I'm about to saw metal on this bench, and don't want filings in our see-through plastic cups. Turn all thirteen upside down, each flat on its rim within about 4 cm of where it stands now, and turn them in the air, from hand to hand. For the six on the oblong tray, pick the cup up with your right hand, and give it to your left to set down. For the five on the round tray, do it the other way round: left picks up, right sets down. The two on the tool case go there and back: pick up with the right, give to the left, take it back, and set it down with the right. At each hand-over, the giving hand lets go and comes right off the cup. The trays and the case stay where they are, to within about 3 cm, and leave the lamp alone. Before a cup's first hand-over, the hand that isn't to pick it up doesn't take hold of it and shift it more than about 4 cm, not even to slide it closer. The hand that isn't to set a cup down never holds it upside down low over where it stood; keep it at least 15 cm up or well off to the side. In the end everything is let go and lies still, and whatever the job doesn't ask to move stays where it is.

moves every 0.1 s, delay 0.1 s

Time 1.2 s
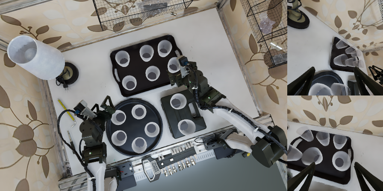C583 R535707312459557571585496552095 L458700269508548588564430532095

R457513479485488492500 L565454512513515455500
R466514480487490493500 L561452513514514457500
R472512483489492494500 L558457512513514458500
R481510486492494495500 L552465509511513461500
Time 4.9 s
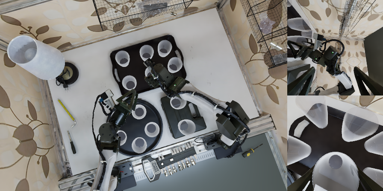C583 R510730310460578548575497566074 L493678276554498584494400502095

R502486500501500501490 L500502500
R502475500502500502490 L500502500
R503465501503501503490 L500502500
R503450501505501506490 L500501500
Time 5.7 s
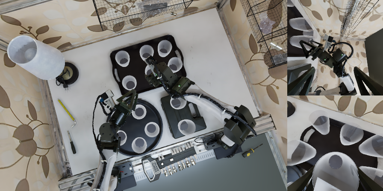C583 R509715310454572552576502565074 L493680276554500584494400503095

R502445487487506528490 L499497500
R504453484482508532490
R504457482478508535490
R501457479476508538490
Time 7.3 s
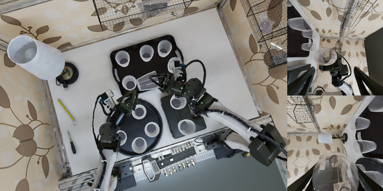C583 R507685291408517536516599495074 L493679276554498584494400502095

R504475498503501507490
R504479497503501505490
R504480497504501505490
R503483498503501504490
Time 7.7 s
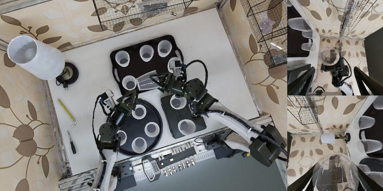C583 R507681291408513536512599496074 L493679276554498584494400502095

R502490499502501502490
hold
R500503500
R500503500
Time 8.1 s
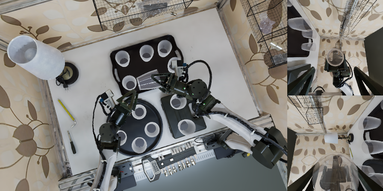C583 R508678290408509537509600498074 L493679276554498584494400502095

R500503500
R500503500
R500503500
R500503500
R500503500
R500503500
R500503500
R500503500 L507499512
R500503500 L513499524
R500502500 L517495533
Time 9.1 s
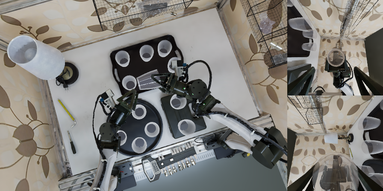C583 R508678290408510538510600497074 L495682278555501584494400505095

L517487534
L511484526504498500500
L507485520503498500500
L503489513502498500500
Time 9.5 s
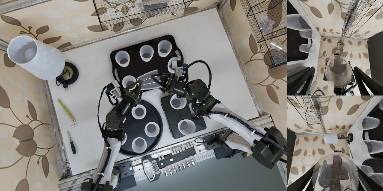C583 R508678290408510538510599497074 L500681286556500583495400504095

L502491509
L501494506501498500460
L500494505501498500460
L500494504501499500460
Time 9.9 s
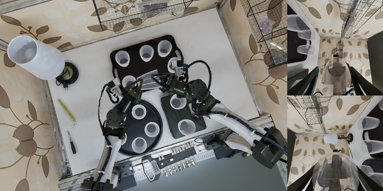C583 R508679290408511538511599497074 L500680288555500583495400503062

R499498500 L500495504501499500460
R499498500 L500495504501499500460
L500495504501499500460
R499498500501500501521 L500495503
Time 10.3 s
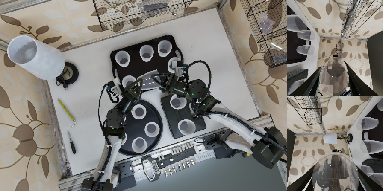C583 R508679291408511538510599497075 L500680288555500583495400503061

R499499499501499501521 L500496502
R499499499501499500518 L500497501
L500497500
L500497499
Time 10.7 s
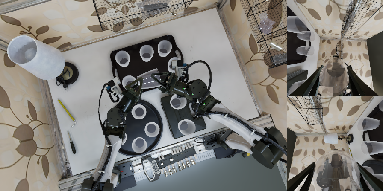C583 R508678291408510538510600498094 L500679289554500584495400504061

L500497499
R505501498 L500497499
R510500496 L500497499
R522500491 L501499502501501505490
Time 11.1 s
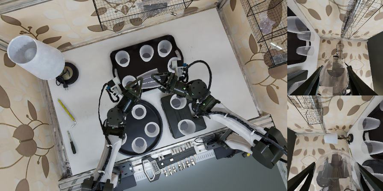C583 R508679290408510537510599498094 L500679289554500584495400504061

R534497488 L502501505501502510490
R537493482500500501500 L504506509500503519490
R536493480501500500500 L506515510499504525490
R529496474501498499500 L509526511497505532490
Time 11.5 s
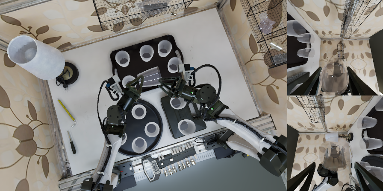C583 R517675284407507537508600501094 L501677292554504584508400500061

R525499471500497498500 L510536511495505537490
R521501472500498498500 L512542511494506542490
R518502472500498497500 L512545511494506544490
R513505476499498497500 L509547511494506547490
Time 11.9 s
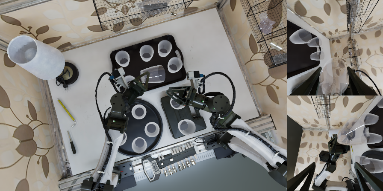C583 R525671274406504534506600505094 L505682297554524581542409499061

R509506478499498497500 L507550510494506548490
R506509484498499496500 L505550509494506549490
R505510489498500496500 L504549508494506549490
R504510494498500497500 L502547507495505548490
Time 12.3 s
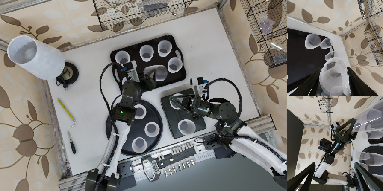C583 R527669267405503531505600507094 L510693302544547577576436496061

R503511497497501497500 L500544507495505546490
R502511499497501497500 L497540505495504543490
R502509500497501497500 L496536506495503541490
R502508501498502498500 L494531503496502535490
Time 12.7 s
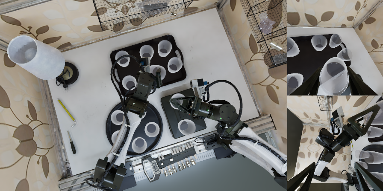C583 R527670266405504530506600507094 L513702306526562574595471491061

R502507501498502498500 L493527502496502530490
R502507502498502498500 L490521498496501521490
R502506502 L489514498497499514490
R501505502 L490509497497499508490
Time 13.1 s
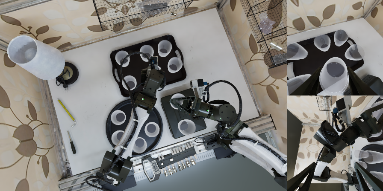C583 R527671266405505531507600506094 L513707307514567573599492488061

R501504501 L493507497498499505490
L495507498498499504490
L496507498498499503490
L497507498498499503490
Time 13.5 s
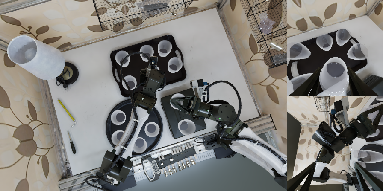C583 R527672267405506532508600505094 L512707307512568573599495489061

L498506498
L499504498
L500502499
hold
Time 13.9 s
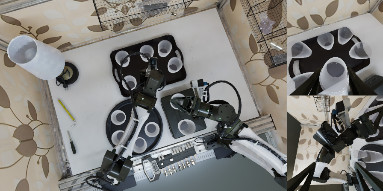C583 R527672267405506532508600505094 L511709307510569572599497490061

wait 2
L501509502498500501490
L502518503497500502490
L503530505495500504490
L503537505494500505490
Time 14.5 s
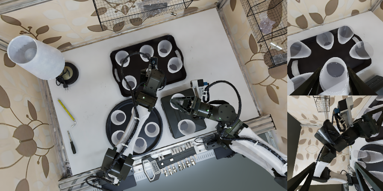C583 R527672267405506532508600505094 L512713307508571570599498490061

L503537506495500506490
L502533506496500505490
L501523506497500504490
L501515506499500503490
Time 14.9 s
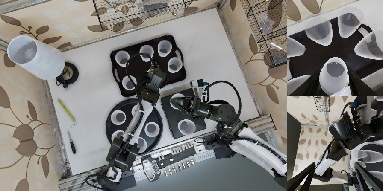C583 R527672267405506532508600505094 L513727308504576564599503489061

L500506505
L499505502500499502490
L499505502499499501514
L499505501499499501513
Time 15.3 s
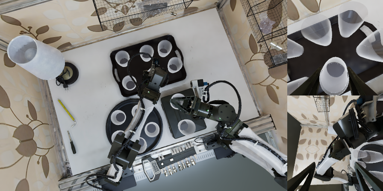C583 R527672267405506532508600505094 L513727310503576565599505489062

L499505500499500501512
L498505499
L498504498
L499504498
R497500500 L499497497
R495502499 L499489496
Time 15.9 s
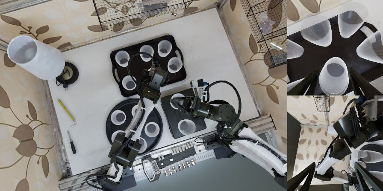C583 R527672266405506531508600505094 L513728310503576565599505489073

R492504499 L499478493
R490506501 L499466492
R490509502 L496460481501499497500
R490509503499502499500 L492454470502498495500
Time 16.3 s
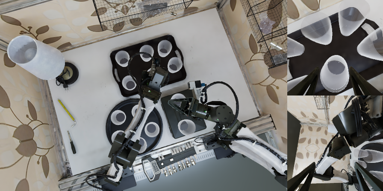C583 R524673265405506530508600505094 L513727308501579562599507489073

R492507504 L485452457503496492522
R493506504 L481457448502494490522
R495504505 L478468442502491488511
R496503505 L477476440502490488500
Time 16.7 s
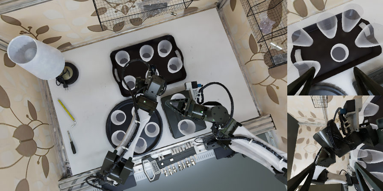C583 R522675265405507530509599505094 L506715293502578562600503493094

R496503505 L477482438503488488500
R496504505 L477483440505486488500
R496504504 L479486443506485489500
R497503505499501499500 L480490447507484490500
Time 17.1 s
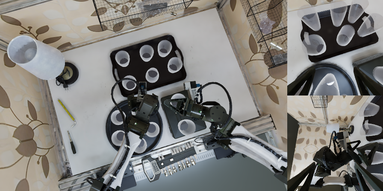C583 R521676265405507530509599505094 L498713271501578563600495504094

R497502504 L483495455506484492500
R497502505 L486499461505485493500
R497501504 L490499477504488495500
R498500504 L492498488503491496500
